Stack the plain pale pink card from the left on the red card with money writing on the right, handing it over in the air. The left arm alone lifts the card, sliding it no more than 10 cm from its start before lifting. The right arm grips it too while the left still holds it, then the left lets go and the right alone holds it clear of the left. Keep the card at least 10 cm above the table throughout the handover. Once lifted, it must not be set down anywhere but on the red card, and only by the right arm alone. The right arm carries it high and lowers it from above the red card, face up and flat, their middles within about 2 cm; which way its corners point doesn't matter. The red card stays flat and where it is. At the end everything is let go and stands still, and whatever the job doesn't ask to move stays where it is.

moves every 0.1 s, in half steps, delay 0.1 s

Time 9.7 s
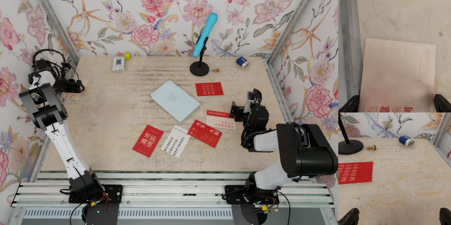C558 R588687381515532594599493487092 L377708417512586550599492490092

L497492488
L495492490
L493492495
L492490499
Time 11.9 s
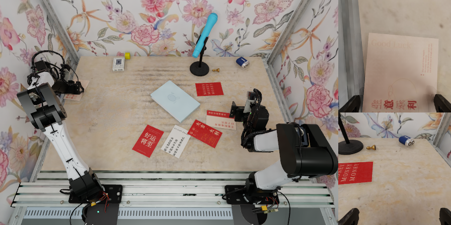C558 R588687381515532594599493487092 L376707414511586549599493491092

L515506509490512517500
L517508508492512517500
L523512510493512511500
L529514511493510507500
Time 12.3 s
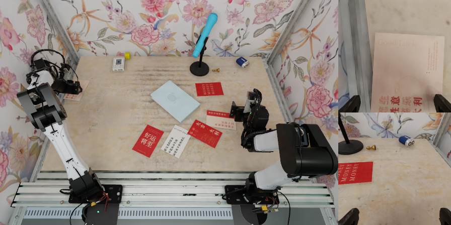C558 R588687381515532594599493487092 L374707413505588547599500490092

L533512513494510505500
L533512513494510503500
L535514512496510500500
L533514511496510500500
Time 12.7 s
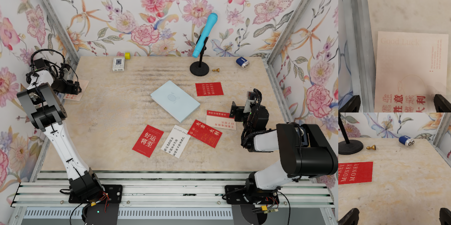C558 R588687381515532594599493487092 L373706413503588547599502489092

L529520505496508498500
L524520504494506499500
L516520500496502498500
L506520497
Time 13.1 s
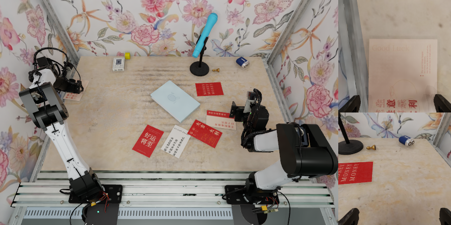C558 R588687381515532594599493487092 L376705415504588547599503485092

L499522494
L499522492
L499520494
L500512496
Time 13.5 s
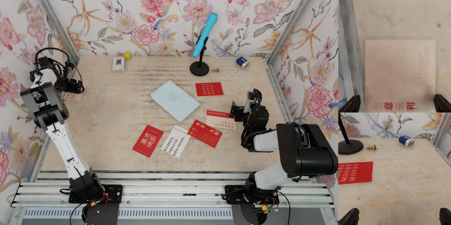C558 R588687381515532594599493487092 L376706415504589546599503485092

L500510496
L502510496
L502510496
L502510496
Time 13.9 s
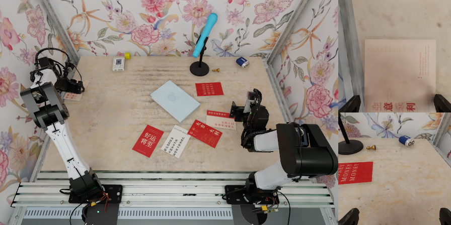C558 R588687381515532594599493487092 L377707415505588546599503485092

L502508496
L499508494
L499508494
L499508494
L499508494
L499508494
L504508496496500498500
L508508495
L512508495496502498500
L514508495
L517508494
L519508494
L523508494
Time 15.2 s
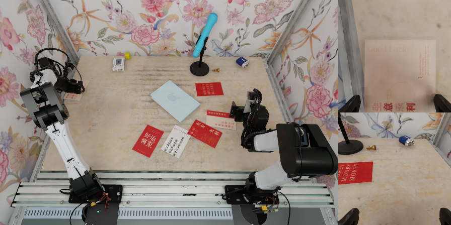C558 R588687381515532594599493487092 L377707415505588547599503485092

L525510493496502498500
L529510493494504499500
L531512493494504497500
L531512491492504497500
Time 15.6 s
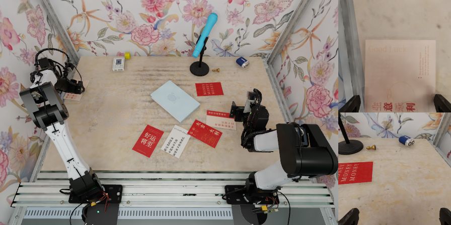C558 R588687381515532594599493487092 L377707415504588548599503486092

L531512491492504497500
L531512491492504497500
L531512491492504497500
L531512491492504497500
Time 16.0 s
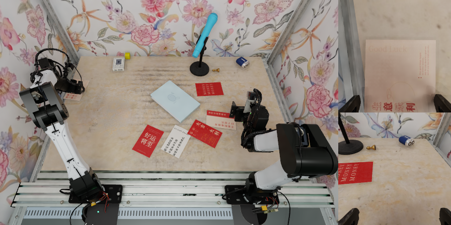C558 R588687381515532594599493487092 L377707415504587548599503486092

L531512491492504497500
L531512491492504497500
L531512491492504497500
L531512493492504497500
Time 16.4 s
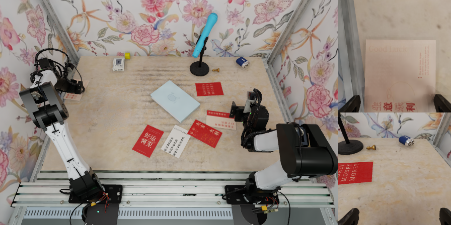C558 R588687381515532594599493487092 L377707415504587549599503486092

L531512491492504497500
L531512491492506497500
L531512491492506497500
L531512491492506497500
L519510494497502494500
L510510495501500490500
L506506495507502485500
L501502494508502483500
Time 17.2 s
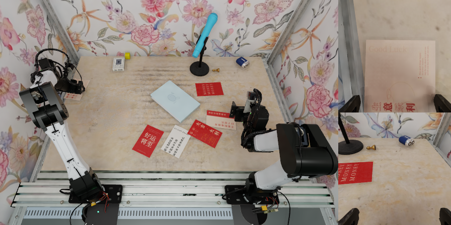C558 R588687381515532594599493487092 L377707416505586550599502486092

L504498496508502481500
L506492495508500481500
L508490495506500483500
L508488497507500485500
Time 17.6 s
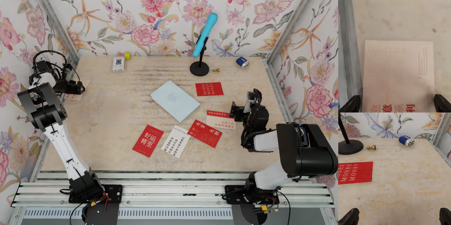C558 R588687381515532594599493487092 L377707416511584554599496486092

L510488497503500490500
L512486497499502492500
L516486496497502494500
L522486496493502495500
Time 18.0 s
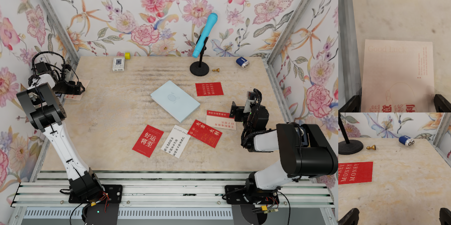C558 R588687381515532594599493487092 L377707416513583555599494486092

L523486494491502495500
L521488492492502497500
L519490494490502501500
L520492496488502505500
L518494496489502509500
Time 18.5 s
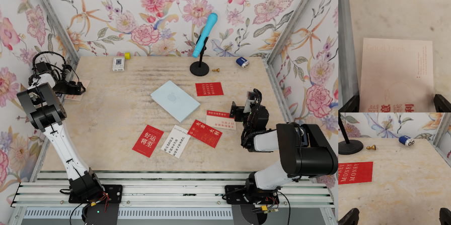C558 R588687381515532594599493487092 L378708415513584553599493487092

L516498496487504509500
L514500497489504509500
L514502497489504511500
L514502499491504509500
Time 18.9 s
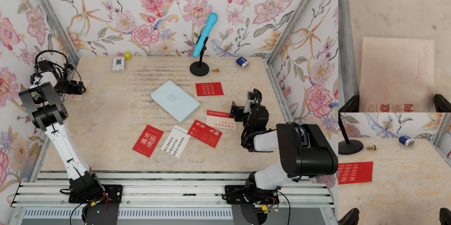C558 R588687381515532594599493487092 L378708415509586550599497488092

L514504499491506509500
L514504499491506507500
L514504497493506507500
L514504497492506505500
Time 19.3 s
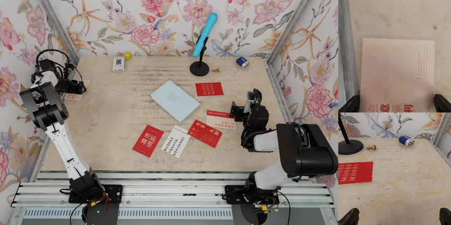C558 R588687381515532594599493487092 L378707415507587549599499488092

L514506495494504503500
L514506497494506503500
L512506495494504501500
L512506495496504498500
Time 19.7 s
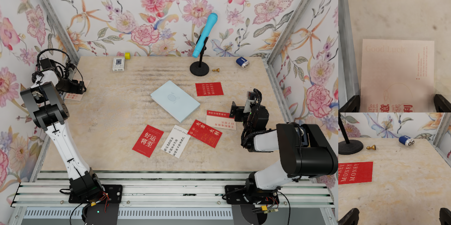C558 R588687381515532594599493487092 L379707415505588548599501487092

L509508493
L510508495
L510508495
L508506495
L508506495
L508506497
L508506497
L508506497
L508506497
L508506497
L508506497
L508506495
L508506497
L506506497498502496495
L504506500498502496495
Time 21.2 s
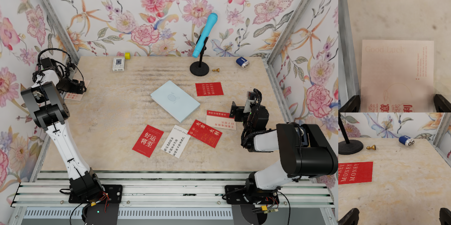C558 R588687381515532594599493487092 L378707415504588548599503487092

L502508502498502496492
L500508504498500496492
L501492506502500498495
L501476508506500499495
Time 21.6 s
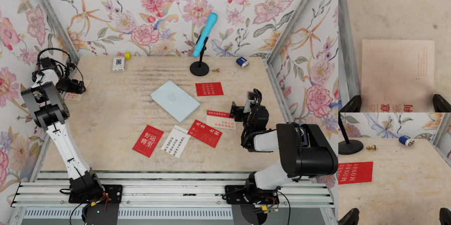C558 R588687381515532594599493487092 L378707415504588547599503486089

R496496500498498502500 L499448512512498503506
R490492499496498504500 L497418514517498504500
R488488499495496507500 L496398519521498506500
R478474500493494511500 L494370519525498509500
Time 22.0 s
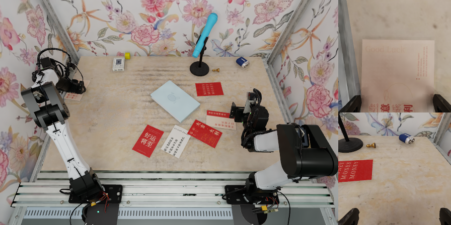C558 R588687380515534593599493487092 L378707415504588547599503485089

R466466503491490515500 L494340521531498511500
R470476503491492513500 L492344523531498511500
R480492500491494511500 L477356533535496512500
R478500496485494512500 L463352532538492516500
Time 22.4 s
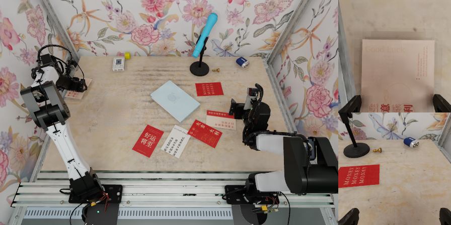C558 R585682381510535593599497490092 L383701414507588546598501482089

R480498498489494511500 L461368528534492515500
R466472501489490515500 L460344526538492518500
R472474503493492513500 L460350526538492518500
R478480500495494511500 L459358528538492516500
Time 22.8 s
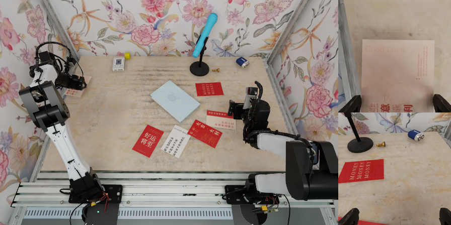C558 R582682380506541591600501493092 L383696414507587549598503482089

R472480497489492513500 L462346526540492518500
R474486497489494511500 L462362526536492516500
R464468500489490515500 L462344524540492518500
R474474501493492513495 L462352524538492516500
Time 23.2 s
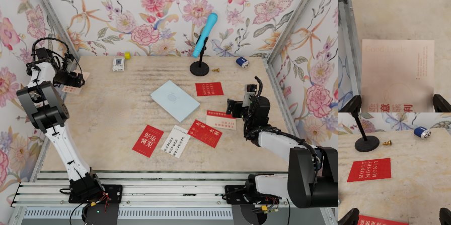C558 R579680380502546589600505495092 L383691415506585552598505481089

R482486498495494511495 L462362524538490516500
R467480495489492515492 L485358514538498514500
R451468495482486524492 L511350505538506514500
R456462499486488522492 L505354510538506514500
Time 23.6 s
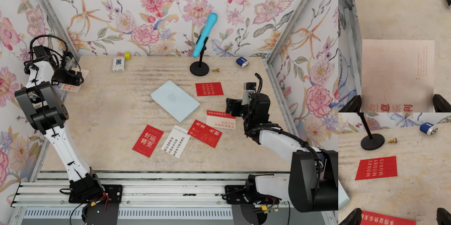C558 R575679379496550586599510498084 L384686413506584553598506480089

R466466498490490517495 L500358518540504514500
R467488489486490518494 L511376511535508510500
R459490488480486520495 L530394497531514509500
R451478493480484524500 L547394491531522507500
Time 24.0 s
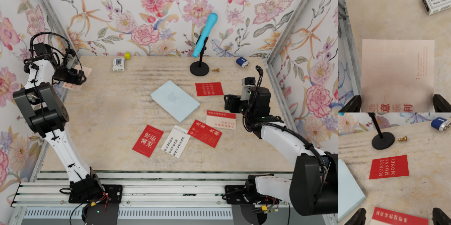C558 R570675379488554583598519502075 L390681411510583555596506473089

R459478494486488520500 L532390503533516509500
R459488492484488520495 L533386505535516508500
R457498488478486520495 L536392500535518506500
R451492491476484525500 L550400493533522505500
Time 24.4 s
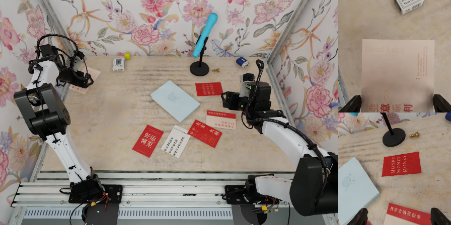C558 R565672379479558579596528506071 L401680407519582553592504461089

R461488494484486520500 L532398503533516507500
R459490492482486520500 L536400502533516507500
R457492488480486522500 L540402500531518505500
R451488491478484524500 L553406490530522503500
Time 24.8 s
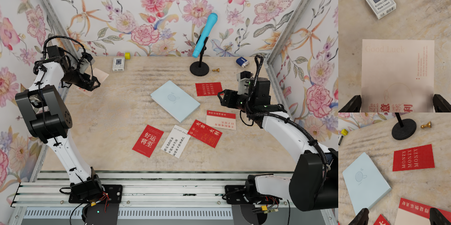C558 R559671378469562572593537509070 L411679402528582551586502450089

R459488492484486520500 L536406500530516503500
R459488490482486520495 L538408498530516503500
R455488491480484522495 L542410498530518503500
R449484491478484524494 L556414492528522501500
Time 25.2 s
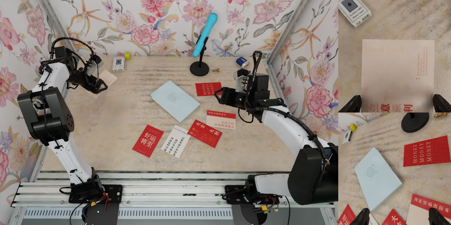C558 R554670378459564565588546510067 L421678398536581547579500439089

R459486490482486520500 L540414500528516501500
R459486488482486520494 L542414500528516501500
R456486486480484522495 L544416495528518499500
R451484489478482524500 L559418490528522499500
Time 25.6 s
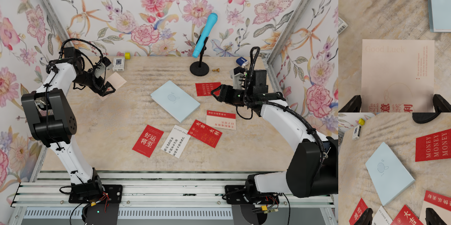C558 R549669377450565558583554511060 L432677394544580541570498429089

R459486488482486520500 L542418498528516499500
R458486486482486522500 L546418497528516497500
R456484486480484522500 L546420497528516497500
R451482489479482526500 L559422492528520495500
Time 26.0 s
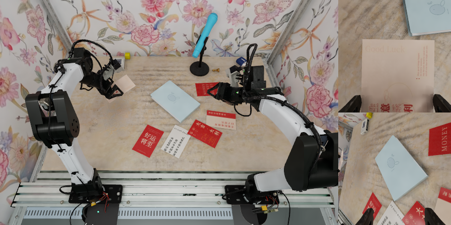C558 R543667376441564550577563511058 L442676389551579534560496420089

R459484490482486520500 L542424500528514495500
R458484484482486522495 L546422499528516495500
R456482484480484522495 L550424497527518493500
R450478487476482525494 L561424492527522493500
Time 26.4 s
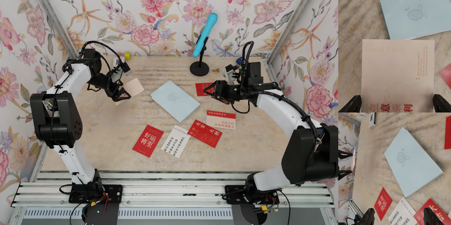C558 R538666375433561541570570510055 L452675385556578526549494413089

R459482490482486520500 L546424499527516493500
R458482486480486522494 L550424497527516493500
R458482482478484522500 L552426499527516491500
R452480485477482527500 L564426493525520491500
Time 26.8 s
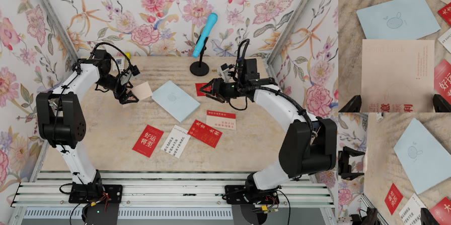C558 R532664375425558533563577508048 L463675380561577518537492407089

R460482486482484520500 L548426501525514491500
R460482484480484522495 L551426503525516489500
R458478484480484522495 L553426507527516489500
R452476487477482527500 L565426505527520487500
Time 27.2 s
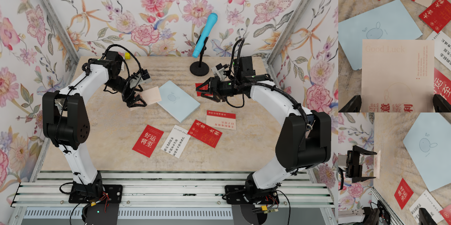C558 R527662374419553524556583506044 L473674374564576509524491403089

R462480486480486522500 L552430513525514487500
R466482485482486520500 L550436513523514488500
R470482485484488518500 L542442516521510488500
R469480489486488518500 L540446518521510488500
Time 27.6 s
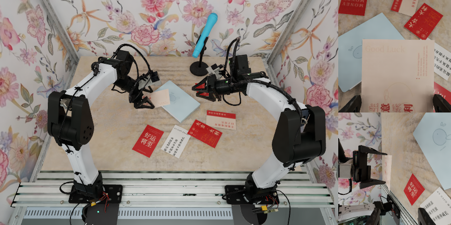C558 R522661373413547516548588502043 L482672370567574502512492401089

R471482489486488516500 L538444518521510488500
R475482491488490515500 L534444521521508488500
R479484492489490513500 L525442524521504488500
R481486492491492511495 L519444526521502488500
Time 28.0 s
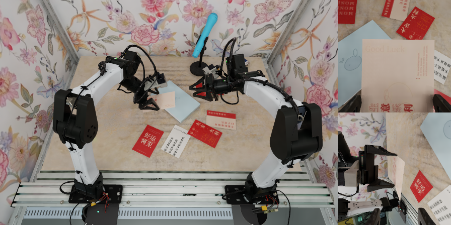C558 R519660372410543510543590498043 L488672368568574496504491400089

R481486494493492511495 L517444526521500490500
R483486494495492509500 L517444528521500490500
R483486496495492509500 L519444528521500488500
R484486498495492509500 L517446528521500488500
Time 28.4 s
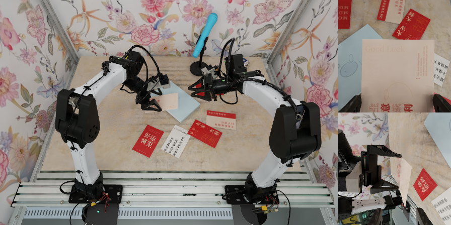C558 R518659371409541508541591497039 L491672366568573493500491400089

R485488495495492509500 L511446531519498488500
R487490493495494509500 L507446533519496490500
R489490493497494506500 L504444536521494490500
R491490495497494506500 L503446534521494490500
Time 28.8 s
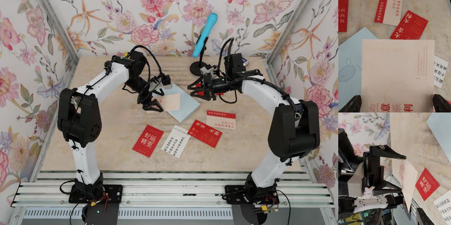C558 R517658372408540507540592496039 L492672366568573491498490401089

R491492493496494504500 L501446534521494490500
R493494495496496504500 L501446534521494490500
R495496494 L501450532519494490500
R498498496 L500458522517496490500
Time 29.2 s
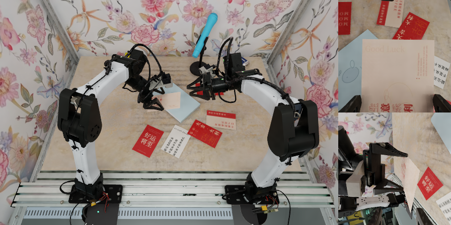C558 R516657371408538505538593496039 L493670368569572493498493400089

L499466512511496493500
L497474506508496495500
L494488505
L494500503
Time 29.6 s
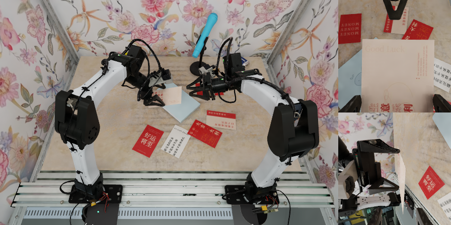C558 R516657371407537504537593496039 L494665369572570499498500400089

L496508500
L498508498
L500508498
L500508498
L500506498
L500506498
L500506498
L500506498
L500506498
R492504501 L500506498
R484508502502500500500 L500506498
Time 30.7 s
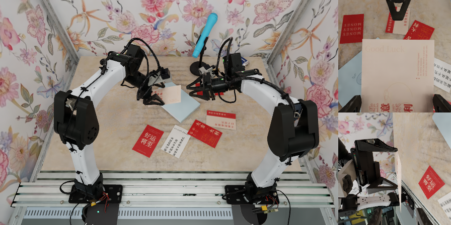C558 R516657371407537504537593495039 L494665370572570500499500400089

R464516504504500502500 L500506498
R452524507 L500506498
R447534510 L500504500
R447534513502504500500
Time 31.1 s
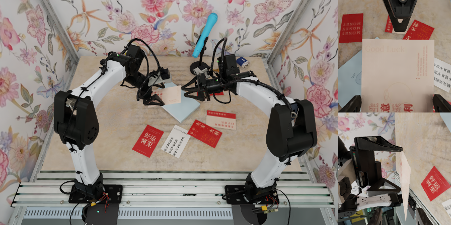C558 R509658370407536502536593497039 L494665370572570499499500400089

R461526516504506500500
R472518517504508500500
R488512515504508500500
R497510512504506500500
